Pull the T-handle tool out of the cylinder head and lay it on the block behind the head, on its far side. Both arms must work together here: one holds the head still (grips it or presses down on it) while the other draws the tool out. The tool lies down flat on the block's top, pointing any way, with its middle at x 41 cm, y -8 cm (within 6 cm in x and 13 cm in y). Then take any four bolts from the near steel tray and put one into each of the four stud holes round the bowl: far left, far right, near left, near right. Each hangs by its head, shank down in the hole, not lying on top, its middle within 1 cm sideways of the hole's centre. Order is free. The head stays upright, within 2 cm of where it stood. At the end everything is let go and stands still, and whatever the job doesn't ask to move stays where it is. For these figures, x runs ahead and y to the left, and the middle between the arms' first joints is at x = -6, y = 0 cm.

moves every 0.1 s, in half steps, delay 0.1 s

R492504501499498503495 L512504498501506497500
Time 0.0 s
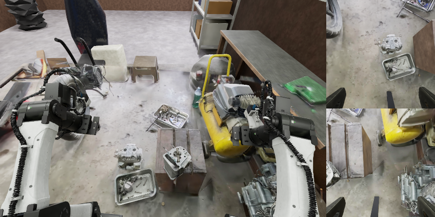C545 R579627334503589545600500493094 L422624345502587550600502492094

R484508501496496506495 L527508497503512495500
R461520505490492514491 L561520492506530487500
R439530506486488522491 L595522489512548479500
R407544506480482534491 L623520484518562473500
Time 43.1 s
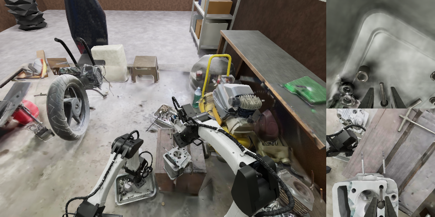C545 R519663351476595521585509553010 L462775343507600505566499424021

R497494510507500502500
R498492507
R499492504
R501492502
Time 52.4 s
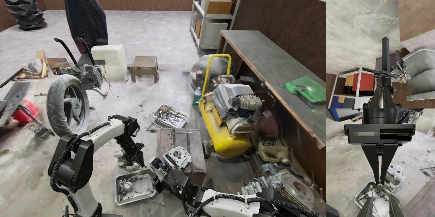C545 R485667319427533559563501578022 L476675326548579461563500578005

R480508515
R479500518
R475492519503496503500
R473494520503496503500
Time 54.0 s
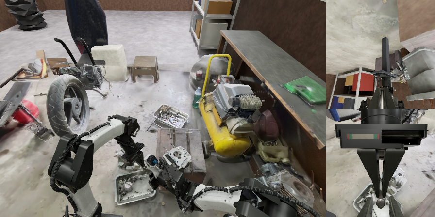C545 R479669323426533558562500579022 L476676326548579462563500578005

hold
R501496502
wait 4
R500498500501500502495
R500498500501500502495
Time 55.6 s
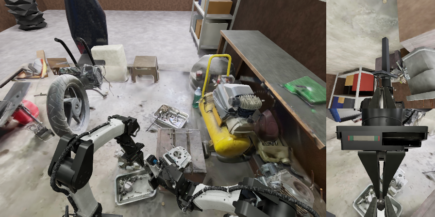C545 R479669324425532558562500579010 L476676326548579462563500578005

hold
hold
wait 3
L499500498500500500517
L499500498500500500517
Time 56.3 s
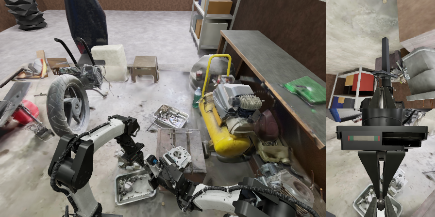C545 R479669324425532558562500579010 L476676326548579462563500578007

R501504497 L499500498500500500511
R501508497
R501508497
R501506497
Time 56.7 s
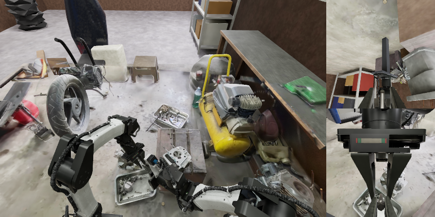C545 R479668324425531558562500579010 L476676326547579462563500578021

R501506497
R501506497
R506492494494502494500 L485502511
R513478489489504491500 L470504523
R523458488483506487500 L456532527504514499500
R528434495481510487500 L449554524509530497500
R539436504476512485500 L457586504515554493500
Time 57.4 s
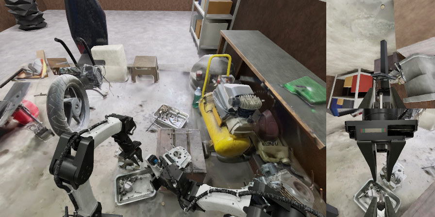C545 R482667322427538557562501579010 L471679331548580463563498577021

R553458507470514479500 L464606493523570488500
R575486517461518471500 L474604486525570487500
R587494521456518469500 L476592485523564488500
R594496523453516467500 L480578492526562489500
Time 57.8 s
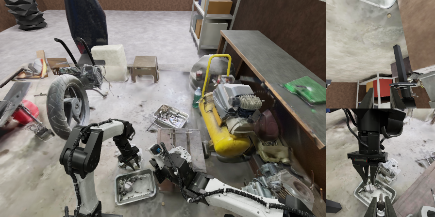C545 R488658326435550558568503573010 L466693330540580456582490557021

R597494520451514468500 L483574493526562489500
R596494516449512469500 L484576489526566489500
R596500514449510467500 L483578487525572487500
R594510510445508464500 L485580486527578487500
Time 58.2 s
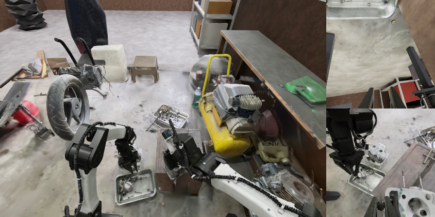C545 R503654335450568554577508563010 L463703330532584456593480530021

R597514505444508464500 L484580489529584486500
R593510500446506465500 L482582489533590485500
R592508496449506469500 L482582491535596484500
R571518486458502474500 L480584492537602483500
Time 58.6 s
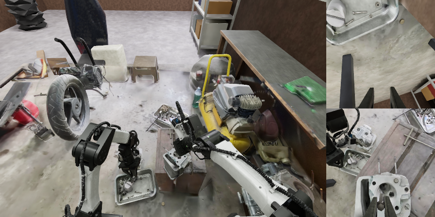C545 R517654343466585541584508554010 L461715329521588457595472490021

R556528477466500482500 L482584496539608483500
R533528468475496487500 L482582498540608482500
R519520470483496493500 L484578501540606482500
R511512475486496496500 L485570505539600483500
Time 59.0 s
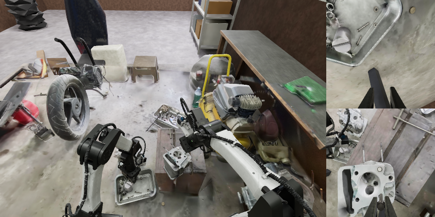C545 R525657344474592531586507551010 L459726327510593465576470442021

R507512478489498498500 L489566510537596483500
R507510478489498498500 L491562511535592484500
R507512477489498498500 L493562511535590486500
R507510477489498498500 L494562508535590486500
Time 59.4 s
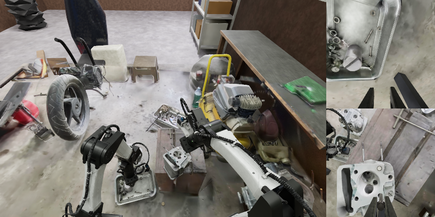C545 R525657344474592530585507551010 L456735326505597477541477412021

R507510477489500498500 L494564508537592483500
R506508481489500499500 L500568513537590483500
R506506485491500499500 L506570517537588483500
R503504490 L518570523533572485500
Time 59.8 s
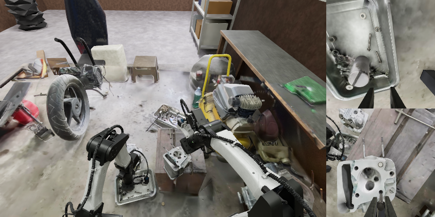C545 R525658342475593527585508551010 L455745324505599487500487401021

R501502496 L525568525530558488500
L539570529522538490500
L548574530517524494500
R497500503 L547560533515512495500
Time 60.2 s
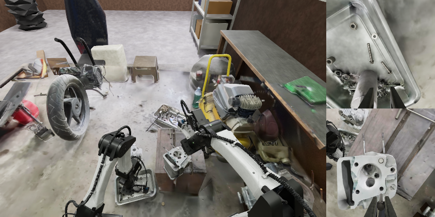C545 R526658340475594525585509551010 L457757324507600494474496404021

R497498503 L539544527513506496500
R499498503 L520522514508502497500
R499496503 L511512507
R499496503 L506506504
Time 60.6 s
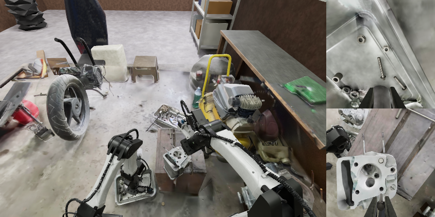C545 R526659340475594524585509551010 L462764328508600498469501405021

R499496503 L504504501
R499496503 L504504499
R499496503 L504504499
R499496503 L504504499
R499496503
